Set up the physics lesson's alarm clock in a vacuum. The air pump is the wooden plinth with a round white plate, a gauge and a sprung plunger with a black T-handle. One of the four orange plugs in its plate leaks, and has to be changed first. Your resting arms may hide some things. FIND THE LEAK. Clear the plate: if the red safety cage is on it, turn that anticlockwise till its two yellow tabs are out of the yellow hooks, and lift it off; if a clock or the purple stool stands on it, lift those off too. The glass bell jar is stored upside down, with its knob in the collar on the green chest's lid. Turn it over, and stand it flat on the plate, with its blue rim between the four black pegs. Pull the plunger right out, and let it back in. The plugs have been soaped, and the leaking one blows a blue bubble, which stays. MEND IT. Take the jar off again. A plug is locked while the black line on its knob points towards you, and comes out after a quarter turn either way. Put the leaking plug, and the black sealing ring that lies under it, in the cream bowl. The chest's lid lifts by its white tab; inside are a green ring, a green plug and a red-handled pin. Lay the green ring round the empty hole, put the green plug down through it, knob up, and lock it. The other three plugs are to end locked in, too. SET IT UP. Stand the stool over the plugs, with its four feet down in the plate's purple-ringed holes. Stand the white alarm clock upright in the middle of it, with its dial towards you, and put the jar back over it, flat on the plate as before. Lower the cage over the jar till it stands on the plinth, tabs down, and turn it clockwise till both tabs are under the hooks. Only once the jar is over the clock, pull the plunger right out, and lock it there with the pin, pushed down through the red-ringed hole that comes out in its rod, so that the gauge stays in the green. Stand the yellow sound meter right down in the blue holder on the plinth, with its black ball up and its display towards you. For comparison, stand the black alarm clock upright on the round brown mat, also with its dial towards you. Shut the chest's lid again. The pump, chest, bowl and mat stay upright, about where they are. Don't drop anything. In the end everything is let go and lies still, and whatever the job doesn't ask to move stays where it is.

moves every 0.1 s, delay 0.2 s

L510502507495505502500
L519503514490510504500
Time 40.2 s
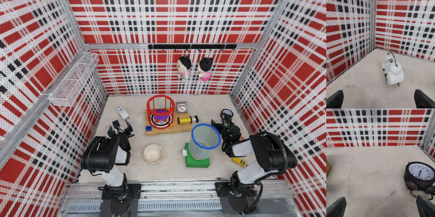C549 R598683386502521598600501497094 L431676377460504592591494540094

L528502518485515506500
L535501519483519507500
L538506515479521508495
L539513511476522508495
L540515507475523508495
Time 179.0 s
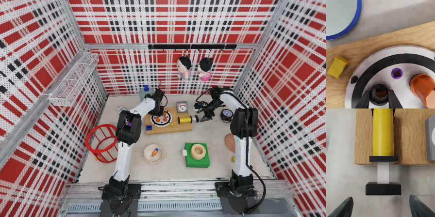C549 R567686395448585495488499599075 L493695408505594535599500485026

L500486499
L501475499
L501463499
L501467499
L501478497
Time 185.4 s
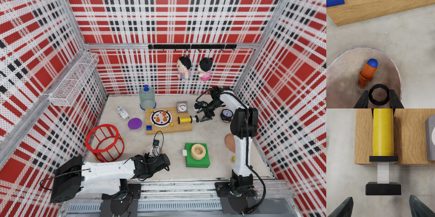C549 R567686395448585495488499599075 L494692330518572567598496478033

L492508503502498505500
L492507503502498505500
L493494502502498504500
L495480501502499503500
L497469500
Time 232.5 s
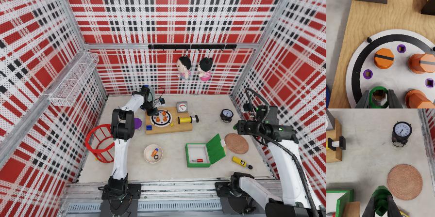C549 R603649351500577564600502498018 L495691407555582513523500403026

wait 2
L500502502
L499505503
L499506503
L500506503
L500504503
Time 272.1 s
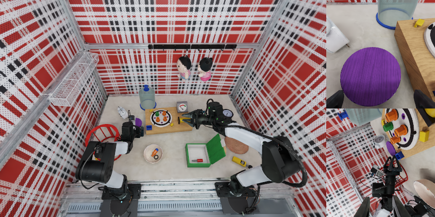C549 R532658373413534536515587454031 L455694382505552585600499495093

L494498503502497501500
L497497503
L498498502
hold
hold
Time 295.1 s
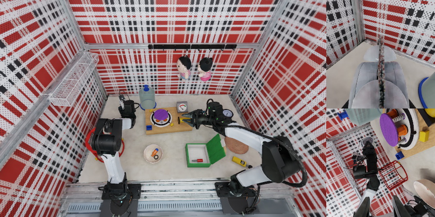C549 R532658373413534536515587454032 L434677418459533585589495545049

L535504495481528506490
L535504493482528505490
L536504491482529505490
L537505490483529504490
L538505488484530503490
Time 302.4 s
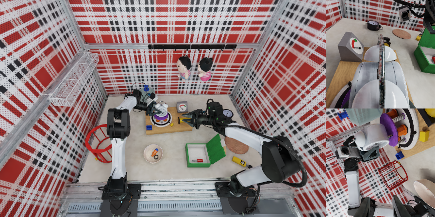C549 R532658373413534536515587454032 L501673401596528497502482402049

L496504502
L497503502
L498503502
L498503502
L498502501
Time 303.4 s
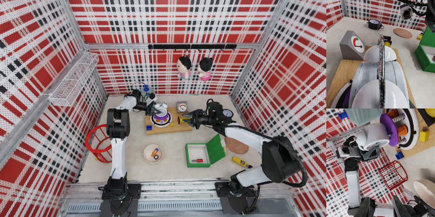C549 R532658373413534536515587454032 L500673401596529498503483402049

L501501500500501500531
L501501500500501500531
L501501500500501500520
L501502500
L500503500
L500504500
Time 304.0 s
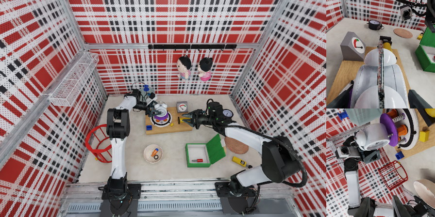C549 R532658373413534536515587454032 L500673401596529498503484401078

L492503500
L483503500
L470497502498498501500
L461492503499496502500
L462479507500491505496
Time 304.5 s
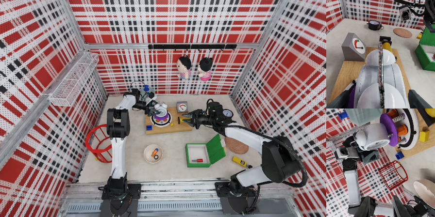C549 R532658373413534536515587454032 L497672402596529498503485401078

L468470511501487508500
L476466518502484509493
L480457524506480510495
L481460531508477508494
L479469538507475506500
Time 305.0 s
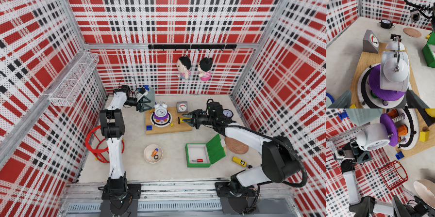C549 R532658373413534536515587454032 L484664407593534511517487402072

L474480546508473503495
L471487551508472500500
L470490552510472497500
L471485551512474496500
L478480540513480497500
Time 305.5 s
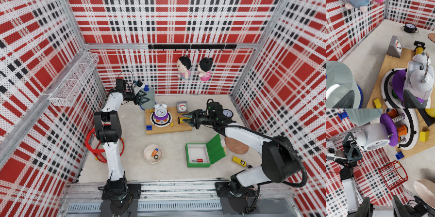C549 R532658373413534536515587454032 L477659419586536536542492410065

L480479536513482496500
L482486532512483495500
L482492530510484495500
L483494527509485496500
L487495526509487497500
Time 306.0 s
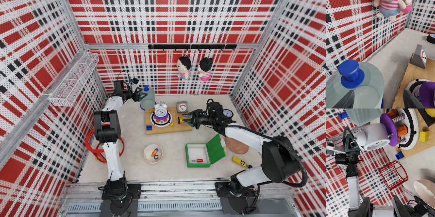C549 R532658373413534536515587454032 L471658431578528555559496419065

L491502523506489497500
L493507520504491497500
L496508518503492498500
L497506517504493498500
L497504516504493498500
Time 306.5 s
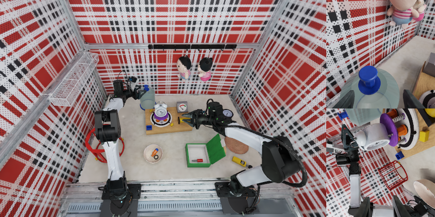C549 R532658373413534536515587454032 L469656437574521564566499424065

L498503515504493498500
L499501512504494499500
L500499510504495500500
L500499508504496500500
L500499508503496500500
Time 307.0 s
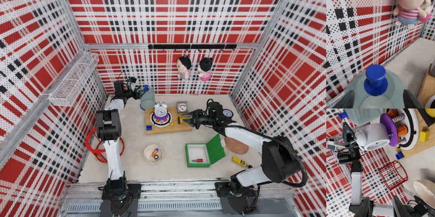C549 R532658373413534536515587454032 L468658440572519567568498427065

L500500508503496500500
L500500507503496500500
L500500506502496500500
L499499504502497500500
L499501502
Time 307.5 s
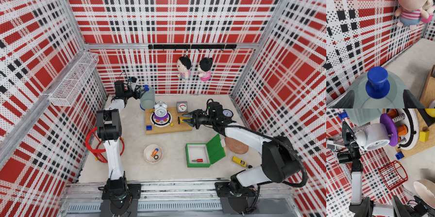C549 R532658373413534536515587454032 L468658442571518568570499428065

L499502500
L499504499
L500503499
hold
hold
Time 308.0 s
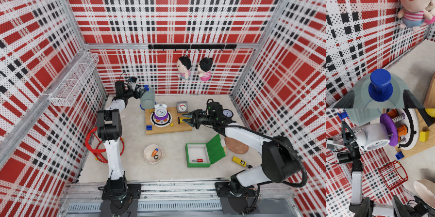C549 R532658373413534536515587454032 L468658443569517570571500430065

hold
L506503505
L510505509
L511505510
L511499511
L509491511
L506487511
L506489510
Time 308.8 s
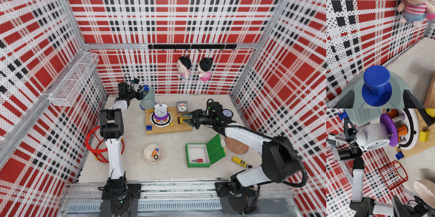C549 R532658373413534536515587454032 L472663445570518569571499429065

L506493509
L507496509
L506497508
L505496507
L504495506
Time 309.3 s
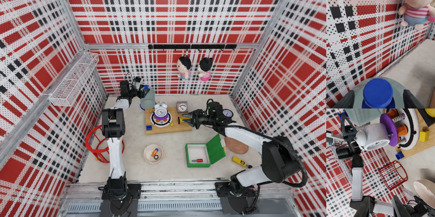C549 R532658373413534536515587454032 L474662448570517570571500429065

L502493504
L501493503
L501493503
L501493503
L501493502
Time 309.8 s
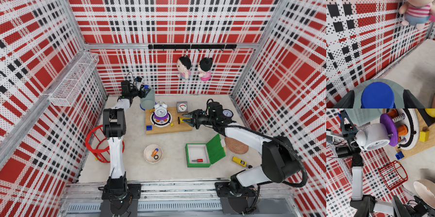C549 R532658373413534536515587454032 L475662449569517570571500430065

L501494501
L501497501
L501498500
hold
hold
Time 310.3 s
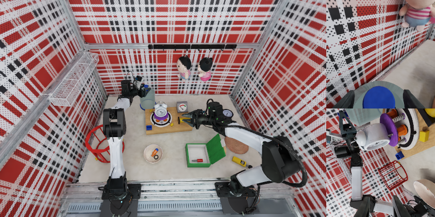C549 R532658373413534536515587454032 L475661449569517570571500430065

hold
L500500500500501500460
L500500500500501500460
L500500500500501500475
L500500500500501500489
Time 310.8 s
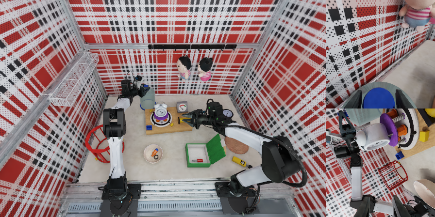C549 R532658373413534536515587454032 L475661450569517570571500430038

L500500500500501500489
L500500500500501500489
hold
hold
L500495499
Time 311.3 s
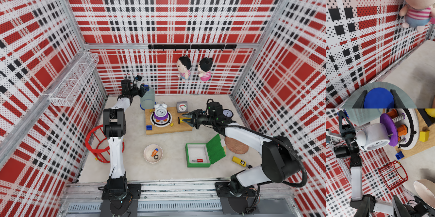C549 R532658373413534536515587454032 L475661450569518570571500430031

L500491499
L500483499
L500476498
L500476498
L500478498504500500490
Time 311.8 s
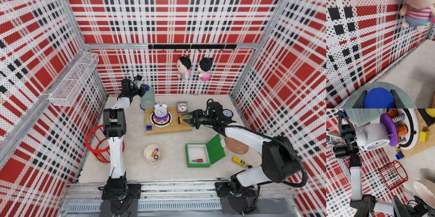C549 R532658373413534536515587454032 L475660450569519569571498429031

L500478499505500500490
L500478499505500500490
L500478499505500500490
L500478499505500500490
L500479499506500500490
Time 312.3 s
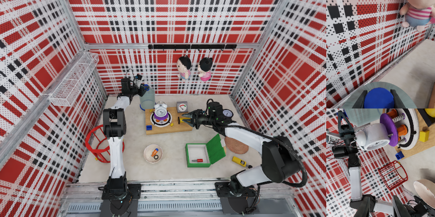C549 R532658373413534536515587454032 L475660450570521569571497429031

L500479499506500500490
L500480499505500500490
L500480499505500500490
L500480499505500500490
L500481499505500500490
L500482499505500500490
L500484499505500500490
L500487500504500500490
L500494500
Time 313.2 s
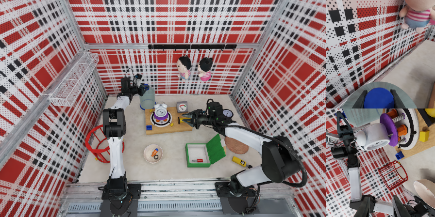C549 R532658373413534536515587454032 L475658450569520569571498429031

hold
L500504500
L500505500
L500505500
L500505500
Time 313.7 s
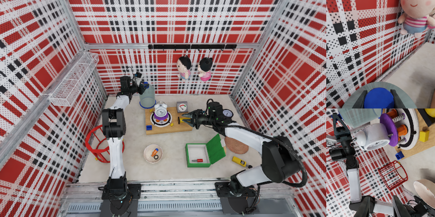C549 R532658373413534536515587454032 L475654450569517570571501429031

L499505500
L500505500
L500505500
L500505500
L500505500
L504492499
L508480499500499500490
L516459495500497501490
L523439491502495502490
L528424484503493502490
L528417479504492502490
L523420475503490503490
L517430474501487503490
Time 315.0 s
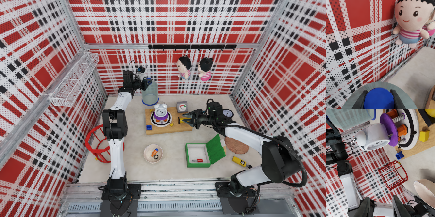C549 R532658373413534536515587454032 L483640447568517571572502431031

L512442472499484504490
L510450470498482504490
L506454465498480505490
L503453462498477506490
L495458460499473507490
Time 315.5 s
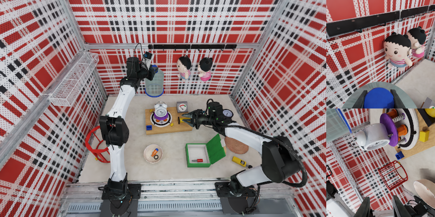C549 R532658373413534536515587454032 L494610435559514579579509439031

L489462460500470507490
L483479465499468506490
L479496472497466505490
L484519481495469501490
L489535489493474499490
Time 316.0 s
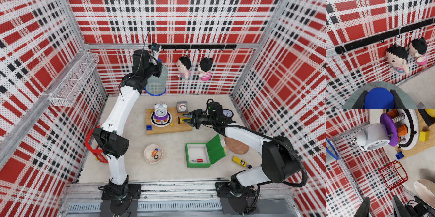C549 R532658373413534536515587454032 L498589415535513593592515464031

L494538495494479497490
L495526498498483496490
L496511497501488493490
L497499494504492492490
L497493493505494491490
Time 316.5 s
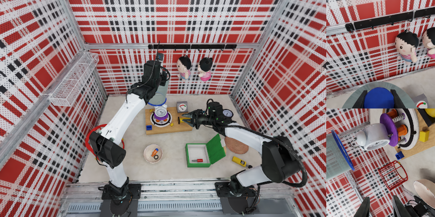C549 R532658373413534536515587454032 L499602410518523596597512479031

L499493494505496492490
L501497496503497493490
L502501497502497494490
L504505498501498495490
L503505498501498496490
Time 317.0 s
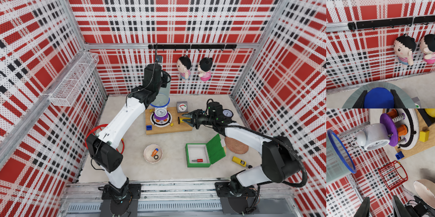C549 R532658373413534536515587454032 L500601406518518597598503481031

L501503500501497498490
L499500501502497498490
L498499501502497499490
L498499501502497499490
L498500502501497500490
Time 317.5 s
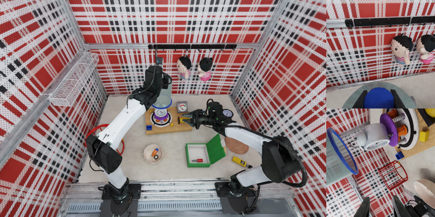C549 R532658373413534536515587454032 L502603405519518596598500481031

L498500502501497500490
L498500502
L499501501
L500502501
L500503501
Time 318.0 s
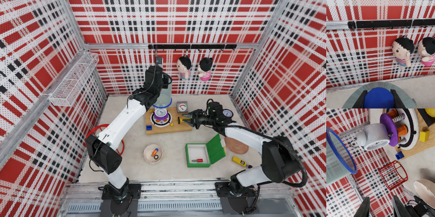C549 R532658373413534536515587454032 L501602405517516597599500483031

L501503501
L501503501
L501503501
L501503501
L501510501
L501517501498500500490
L501526501
L500527500
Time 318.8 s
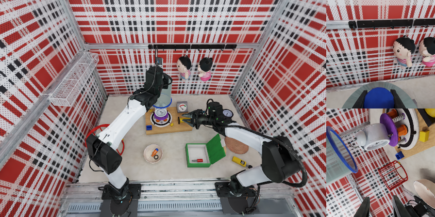C549 R532658373413534536515587454032 L501604406516517597599500484031

L498528499
L497527499504500498490
L496514499505500497490
L497512500506500496490
L497512500507500496490
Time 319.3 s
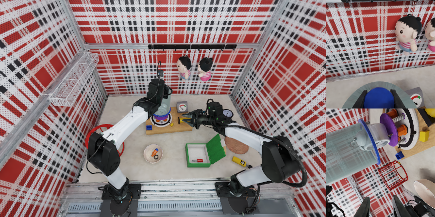C549 R532658373413534536515587454032 L501623406515524596599502484031

L497509500506500496490
L498512501505500497490
L498509502505500497490
L499510502505500497490
L498511502503500498490
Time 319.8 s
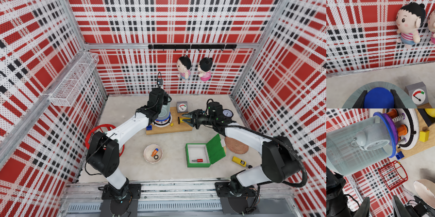C549 R532658373413534536515587454032 L501634406516521596599501484031

L499504502503500498490
L499503503503500499490
L499504503
L499508503
L499511503
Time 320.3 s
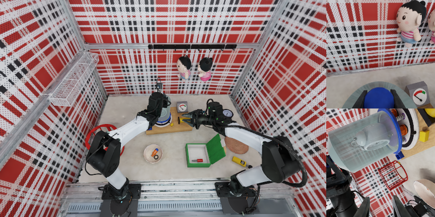C549 R532658373413534536515587454032 L501638405516518597599500484031

L500511503
L500512504
L499512504
L499511505
L500510505
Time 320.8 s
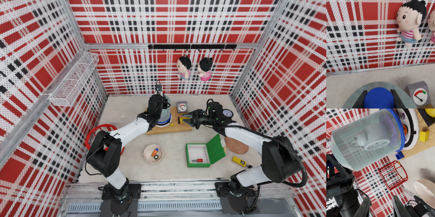C549 R532658373413534536515587454032 L501640405516517597599499484031

L500509505
L501509505
L500510505
L501510504
L500506502
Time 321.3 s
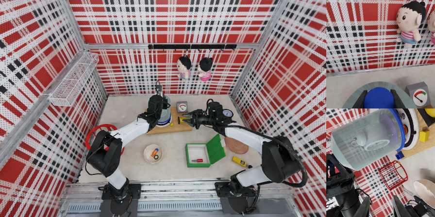C549 R532658373413534536515587454032 L501640405516516597599499484031

L500502501
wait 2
L499503501
L500506501
L500509501
L501511500
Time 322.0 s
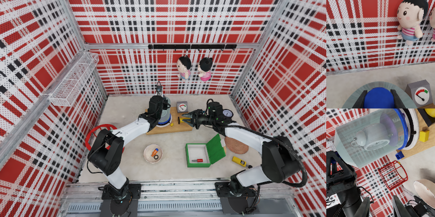C549 R532658373413534536515587454032 L501643406516517597599500484031

L501511500
L501509500
L501506501
L501504500
L501503500
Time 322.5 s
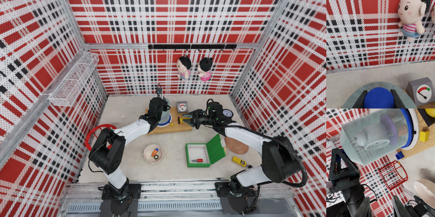C549 R532658373413534536515587454032 L501646406516518597599500484031

L501503500
L501503500
L501503500
L501503500
L501503500
L501503500
L500503500
L500502500
hold
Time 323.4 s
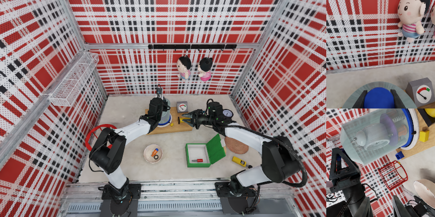C549 R532658373413534536515587454032 L501647406516517597599500484031

L500502500
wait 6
R497506496503498495500 L500502500499500501531
R494512493507496489500 L500502500499500501531
R492517489510493483500 L500503499498500501521
R493519488512491480500 L500507499496500502500
R495517488513490478500 L499506488496500502500
R497518488514489478500 L498505477496501502500
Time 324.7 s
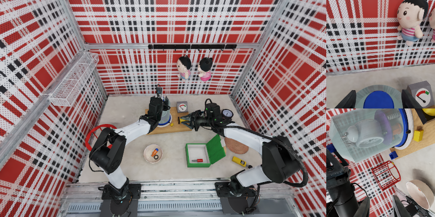C549 R530662370415540533526588460032 L501645406516514598599499484061

R499518488512490479500 L491504465495499501500
R501518488511490481500 L486500455494497499500
R502515490509491483500 L482497456493496498500
R502513490509490484500 L475504459490492496500
R502512490509490484500 L469515463485489496500
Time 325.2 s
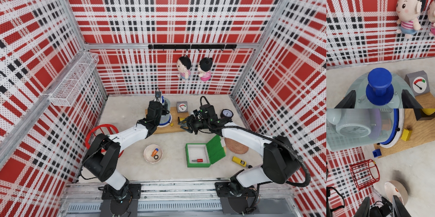C549 R528667364421555528550584477032 L499646397516518597599499483061

R501511490508490485500 L470524466483489497500
R502512489508489484500 L468529466481488497507
R503513488508489484500 L467532464480487497507
R503512489507489485500 L469530466482487498500
R504513489506489485500 L468530464482487498500
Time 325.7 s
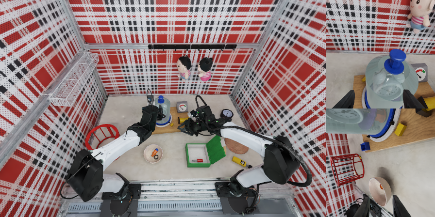C549 R528671360428565525565576493032 L490646385508529595599490495066

R505512489506489486500 L466532462482486498500
R505511489506489486500 L466531461483486499500
R506512488506488486500 L466530459484485500506
R506510489506488486500 L465530458484484500506
R506510489506487486500 L463530456484484501500
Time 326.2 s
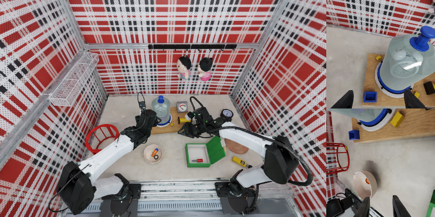C549 R528675354436574520577563510032 L479654373497547588598483512070

R505508492504491489500 L469525466488487502500
R505509491503491490500 L469524465489487503500
R506509491503490489500 L467524462489486503500
R506509489504488488500 L463524457488485504500
R505507491503490490500 L467519464491487504500
